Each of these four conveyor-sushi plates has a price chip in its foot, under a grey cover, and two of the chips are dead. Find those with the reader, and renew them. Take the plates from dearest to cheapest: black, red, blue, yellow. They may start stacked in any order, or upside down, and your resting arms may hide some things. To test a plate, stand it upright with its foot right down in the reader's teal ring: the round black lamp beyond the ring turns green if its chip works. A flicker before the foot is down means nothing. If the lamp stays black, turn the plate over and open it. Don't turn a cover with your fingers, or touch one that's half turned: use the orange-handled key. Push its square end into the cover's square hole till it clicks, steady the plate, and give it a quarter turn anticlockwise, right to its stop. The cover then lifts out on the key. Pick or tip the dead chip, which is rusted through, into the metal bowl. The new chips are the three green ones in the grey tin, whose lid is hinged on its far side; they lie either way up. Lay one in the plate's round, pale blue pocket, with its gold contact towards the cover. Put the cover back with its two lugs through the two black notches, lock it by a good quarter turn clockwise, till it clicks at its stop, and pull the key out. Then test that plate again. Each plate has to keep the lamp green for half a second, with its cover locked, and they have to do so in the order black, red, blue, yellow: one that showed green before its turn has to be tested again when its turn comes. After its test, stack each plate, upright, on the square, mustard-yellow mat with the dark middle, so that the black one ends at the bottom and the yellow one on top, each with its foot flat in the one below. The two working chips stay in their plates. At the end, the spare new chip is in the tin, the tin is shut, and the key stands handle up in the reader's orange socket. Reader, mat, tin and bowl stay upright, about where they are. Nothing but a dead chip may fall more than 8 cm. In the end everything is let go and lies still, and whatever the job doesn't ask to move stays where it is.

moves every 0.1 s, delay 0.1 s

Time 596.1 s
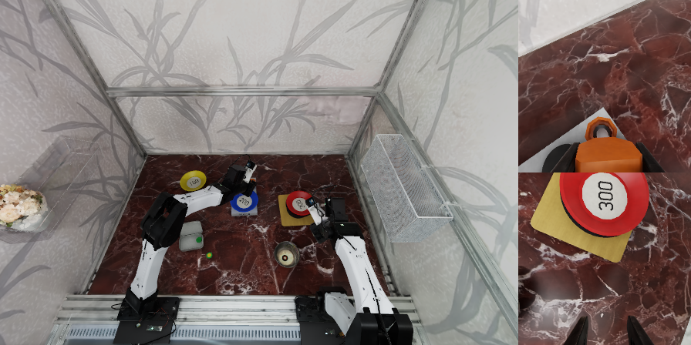C551 R555702342502588548588476541036 L487716404541563566584501446045

L499498502501499499460
L499499502501500499460
L499499502
L499499502
L499494502
L499490501
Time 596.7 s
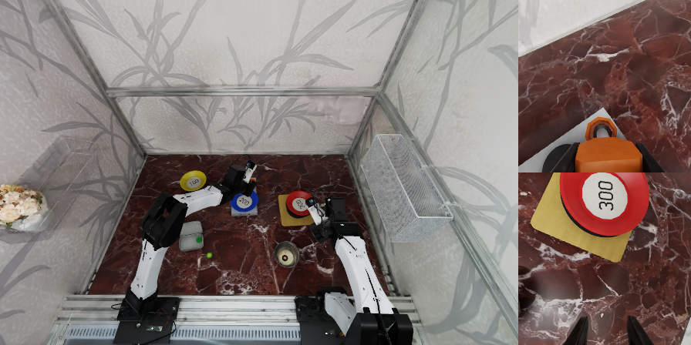C551 R555702342502588548588476541036 L487716404542563566584501446045

L498483500
L498475499
L498465498
L497454497
L497455496
L497459496
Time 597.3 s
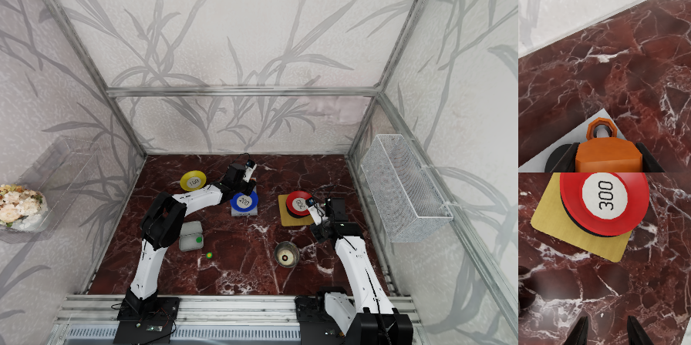C551 R555702342502588548588476541036 L487712405542563566584501446045

L497469496
L497479495
L498483494
L498483495
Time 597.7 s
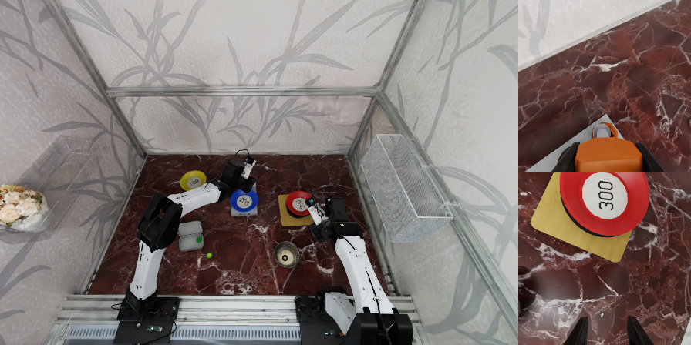C551 R555702342502588548588476541036 L486708404542562566584501446045

L500485497
L500492498
hold
L500506498
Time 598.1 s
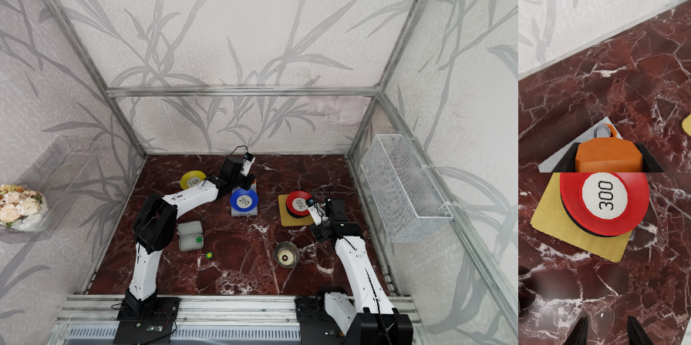C551 R555702342502588548588476541036 L486703404542561567584501446045

L500506498
L501505499
L501504499
L501504499
L501504500
L500504500
L500504500
L500504500
L500504500
L500504500
L500504500
L500504500
L500504500
L500504500
L500503500
R489501504501505506500 L488501492498497501490
R479503507502511511500 L476499485496495502490
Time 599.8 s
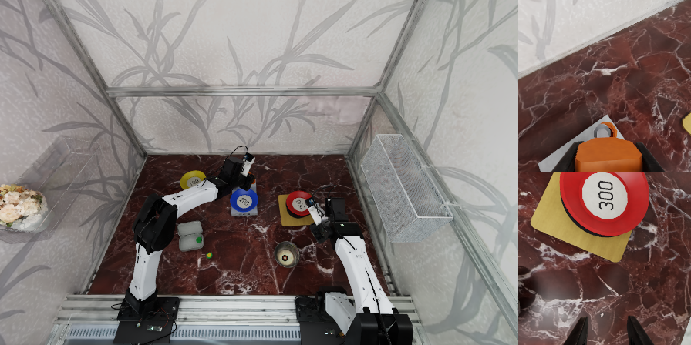C551 R554702342501588548589478540036 L484706403541563566584501446045

R474503509503514514500 L465495477495493502490
R475504511503515515500 L460478477497492501490
R478505511503516514500 L456468479498490500490
R485506508501514511500 L464474486499491500490
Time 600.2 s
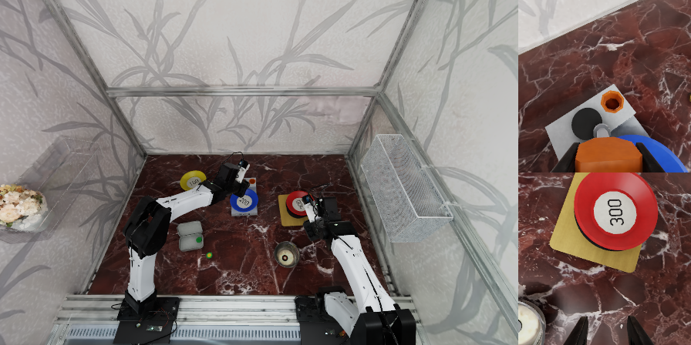C551 R546702345495586551595488530036 L474704395535567566587502451045

R485507507501513511500 L464483483497491500490
R486508507501514511500 L462490479495492501490
R482509508502514512500 L456491474493491502490
R485509506501512510500 L463487480495492501490
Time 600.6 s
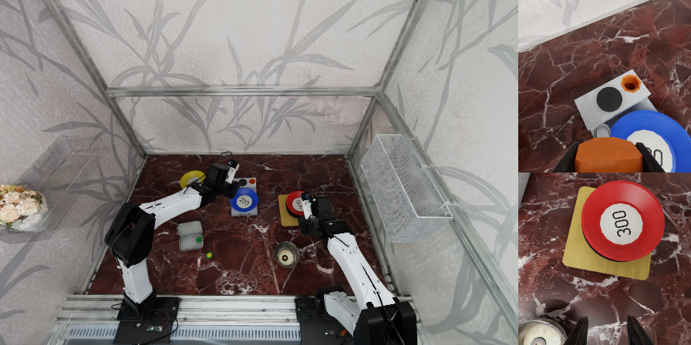C551 R540702347491585553598498519036 L463703390529570565591501458045

R486510506501513510495 L464485480496492501490
R485509508501514511495 L463489477495492501490
R483509508502514512492 L457494472493491501490
R487509507501512510493 L463494477494492501490
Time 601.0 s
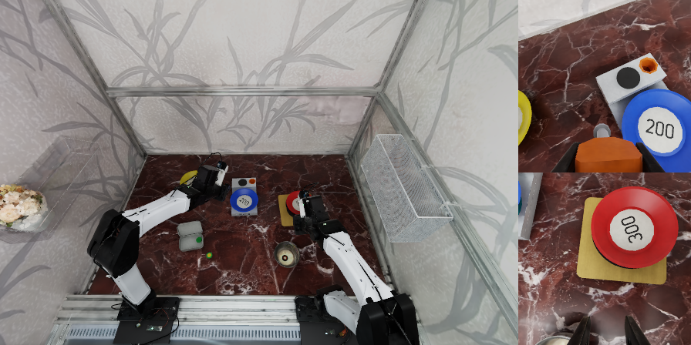C551 R535703349488583555599508509028 L453701384524573564593501464045

R486508507501512511500 L463493477495491501490
R483508508500513512500 L462495475495492501490
R479509509499513513500 L457497471493491501490
R484509507499511511500 L463496476494492501490
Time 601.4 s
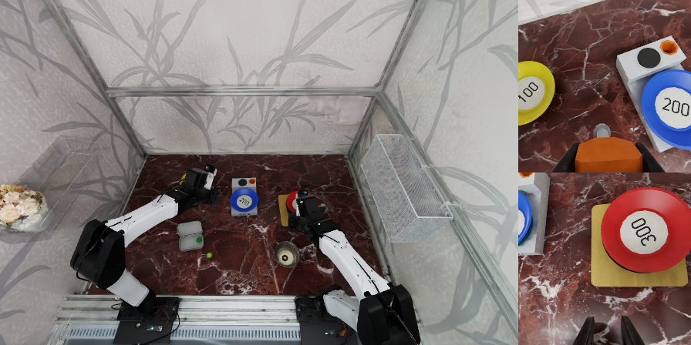C551 R530704351485582555598519500025 L442700377518576562596501471045

R485507508500511511500 L465496476494492500490
R483504509501512512500 L465500473494492500490
R479505510501512513500 L459502469492491501490
R484505508500511511500 L467501474493493500490
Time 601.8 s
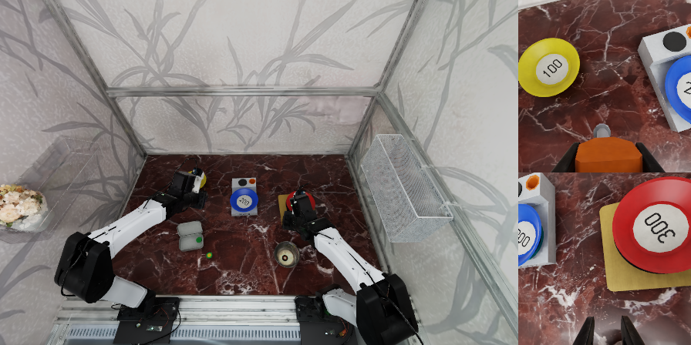C551 R524705352481581556595529491025 L430700371512579560598501479045

R485504509501511512500 L468501474493494500490
R483503510501512512500 L466504472493494499490
R479504511501512514500 L461506468492493499490
R483505509500510511500 L469504472493494499490
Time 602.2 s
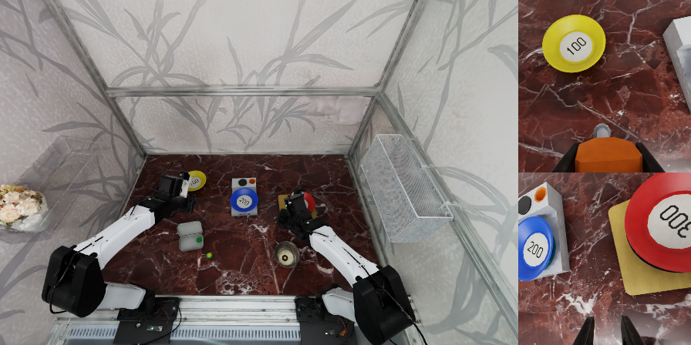C551 R520706354478579557591538483025 L420701366508581558599500487045

R483503510501511512500 L471504472493495500490
R481502511501512513500 L471506471492496499490
R477503512500512514500 L464508467491494499490
R483502511501510511500 L474506473493496499490
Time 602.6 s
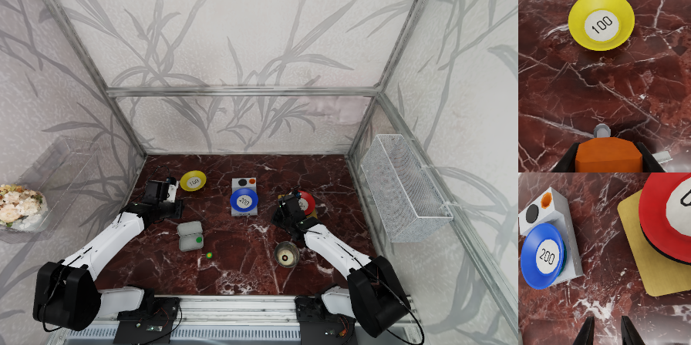C551 R514708356474578558585547475025 L409702360503584555600499495045

R480500513500512515500 L478506474493498499490
R476497515499513519500 L479506474493498499490
R469498516497515522500 L483505478494498499490
R466498516496515525500 L492503483496500499490
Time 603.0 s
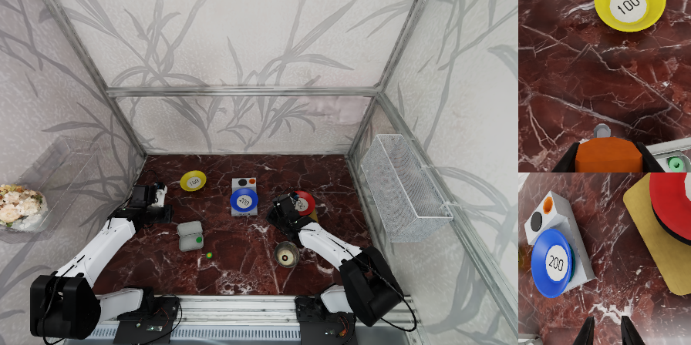C551 R508710359470576558572558462025 L401703354500586551600499501045

R473497512497511519500 L501501489497502499490
R475496511497510519500 L502501490497502499490
R476496511498509518500 L501501491497501499490
R474497510498509517500 L501501491497501499490
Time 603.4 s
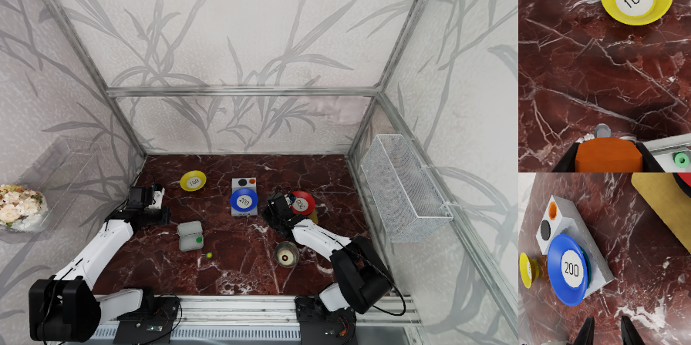C551 R501710361464573559557567452025 L401704353501587550600499500045

R479498508498506513500 L501500493
R481497507499505512500 L500500495
R484497507500505511500 L500500497
R484499506499505510500
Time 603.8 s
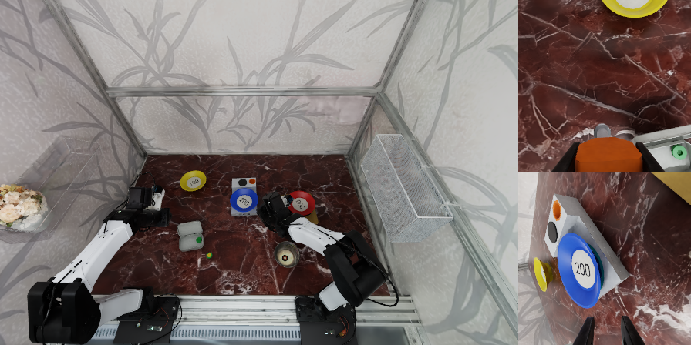C551 R498710363461570559549570448025 L401704351502587549600499499045

R484500506499504510500
R485499506499504509500
R485498506500504509500
R486498505500503508500
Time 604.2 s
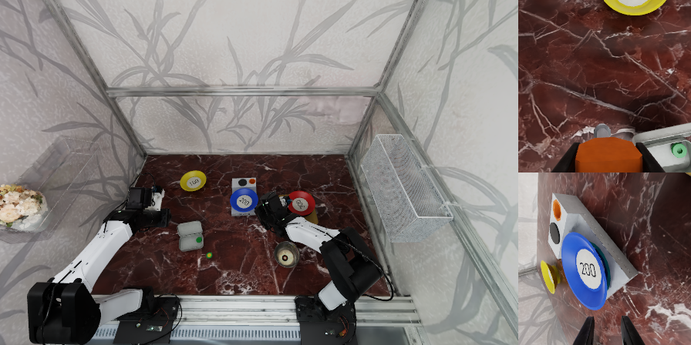C551 R495711364459569560541572445025 L401704351502588548600499499045

R489498504500502506500
R492499503501501504500
R493499502501500503500
R494500502
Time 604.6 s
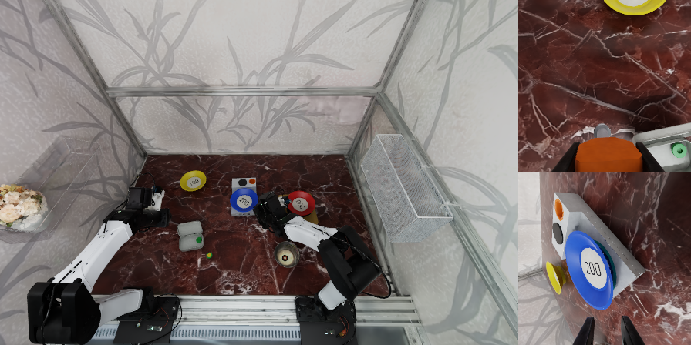C551 R494710365458568560537574444025 L401704351502588548600499499045

R495500501
R495500501
R497500500
hold
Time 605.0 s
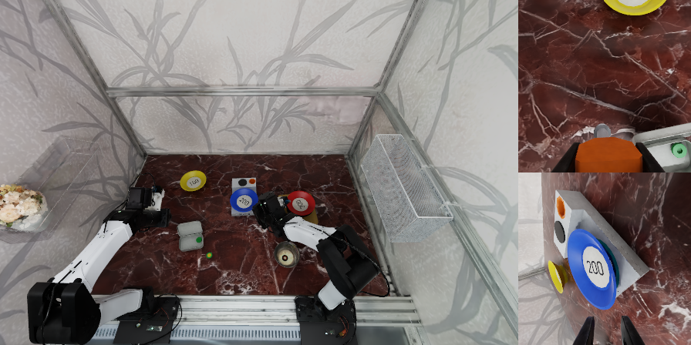C551 R492710365457567561537575444025 L401704351502588548600499499045

hold
hold
R501502499
R501502499
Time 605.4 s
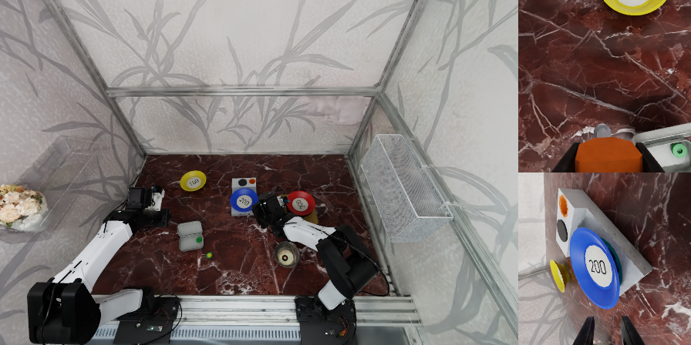C551 R492710365456566561536575445025 L401704351502587548600499499045

R501502499
R501502499
R501502499
R501502499
R501502499
R501502499
hold
hold
R501502499
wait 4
R498507502500500499490
R496512504500500499490
R496511505500500500494
R495506506
R494501508503500502500
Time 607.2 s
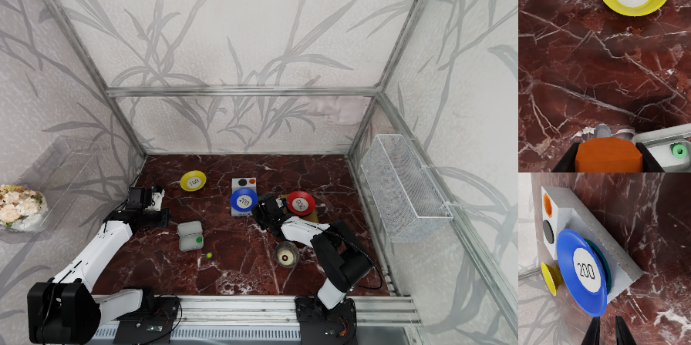C551 R492715365458569559538573443015 L401704351502587548600499499045

R494501508503500502500
R495500507
R494499507
R494498508503500502500
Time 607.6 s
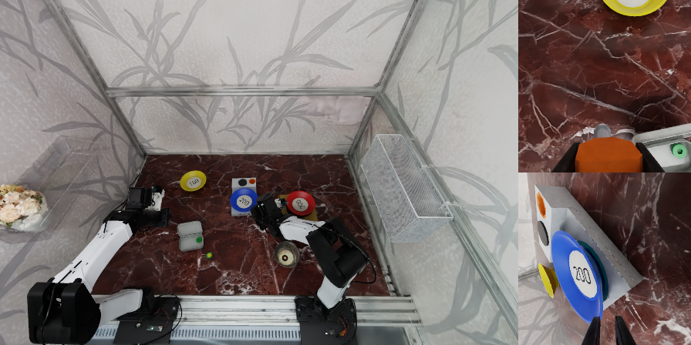C551 R491717366457568559538573443015 L401704351502587548600499499045

R493499509
R494497508
R494493508503500502500
R494490507503500502500
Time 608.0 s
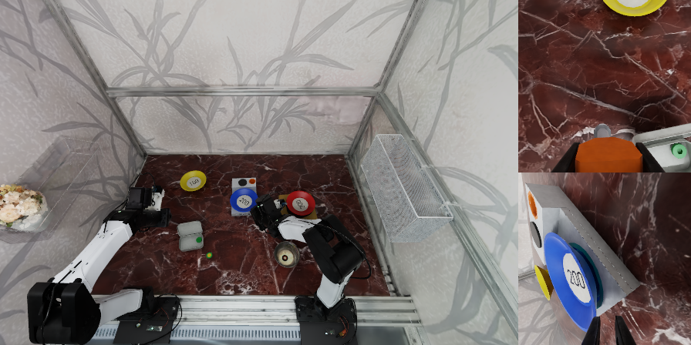C551 R491720367458569559538572442015 L401704351502587548600499499045

R495490507503500502500
R495490507503500502500
R495490507503500502500
R495491506503500502500
R497493504
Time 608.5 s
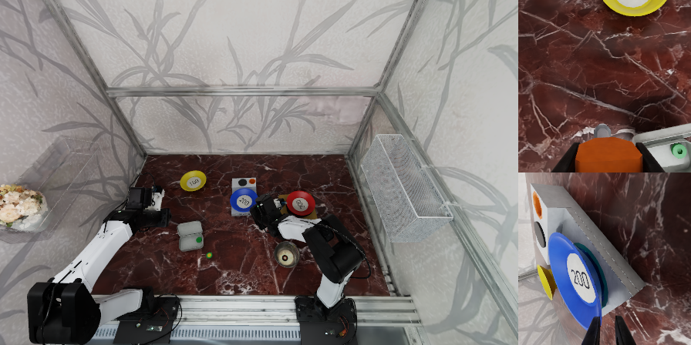C551 R490718368457567560537574444015 L401704351502587548600499499045

R498497502
hold
hold
hold
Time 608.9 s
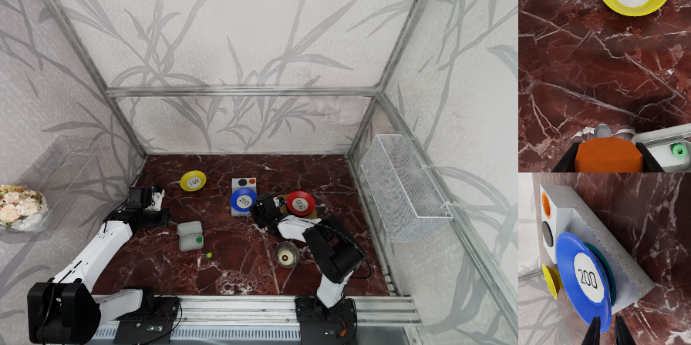C551 R489717369456566561537575445015 L401704351502587548600499499045

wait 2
R499502502
R498503503
R497504504
R497503505
R496504506
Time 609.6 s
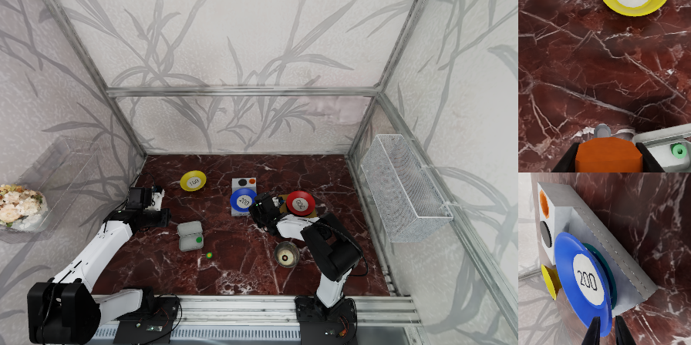C551 R488718370456567560537574444015 L401704351502587548600499499045

R496504506
R496505506
R496505506
R497503504
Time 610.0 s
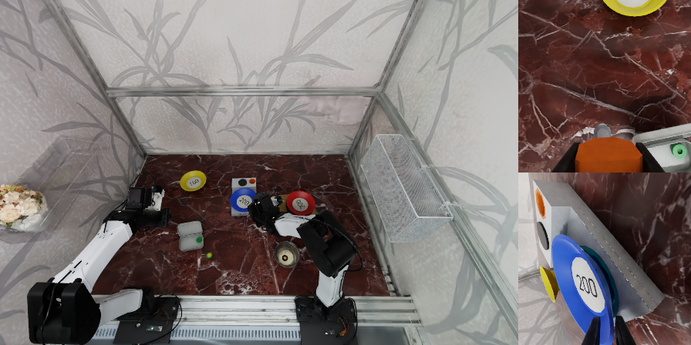C551 R487720372456567560537574444015 L401704351502587548600499499045

R499501502
hold
hold
hold
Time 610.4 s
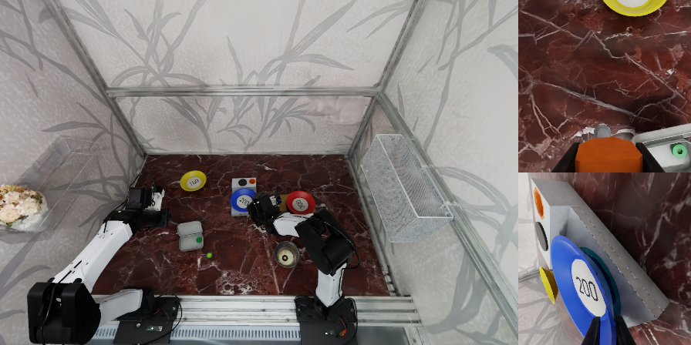C551 R486720372456566560537575445015 L401704351502587548600499499045

hold
R501501500500500500492
R501502500500500500492
R501502500500500500490
R501502500500500500495
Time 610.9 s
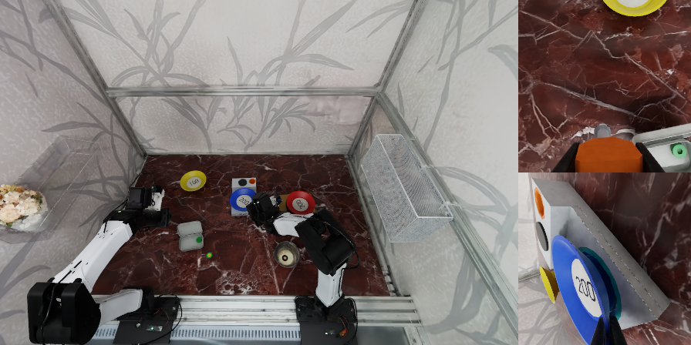C551 R487721372456567560537574444004 L401704351502587548600499499045

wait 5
R499496502
R497491505
R497486506
R496481506
R497474505
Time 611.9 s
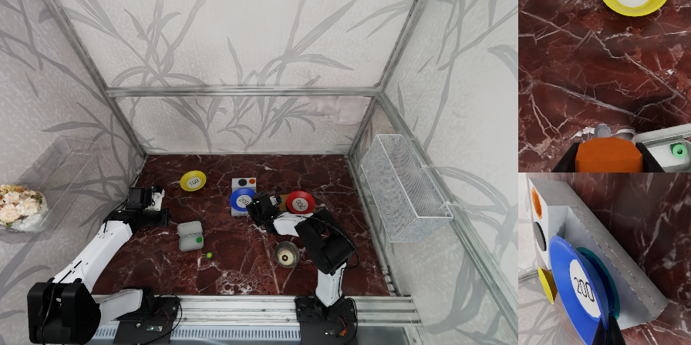C551 R486721372457568559538573443004 L401704351502587548600499499045

R498468504
R499460502
R500454500503500502497
R500460501503500502497
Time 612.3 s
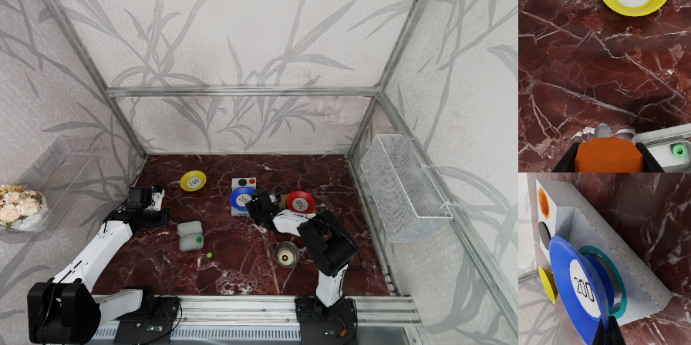C551 R486716372457568559538573443003 L401704351502587548600499499045

R500471501
R500482500
R501486500
R500485501
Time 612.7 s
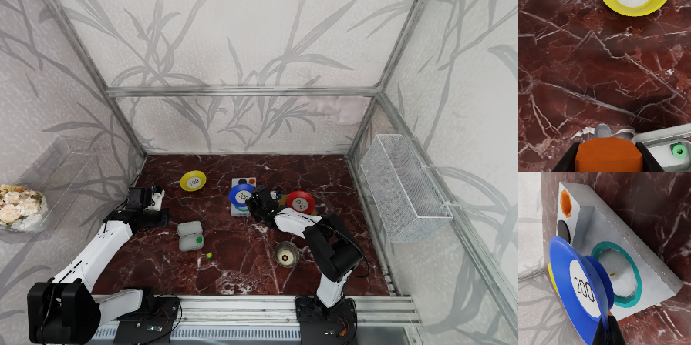C551 R487712372457568559538573443003 L401704351502587549600499499045

R499484502
R499483502
R499485503
R499491502
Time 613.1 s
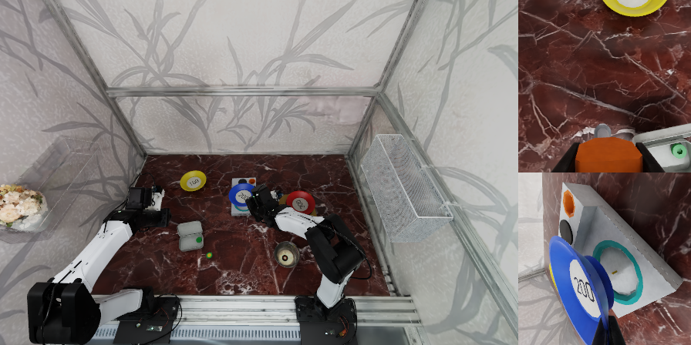C551 R486708373456566560537575445003 L401704351502587549600499499045

R500498501
R501503500
R501503500
R500502500
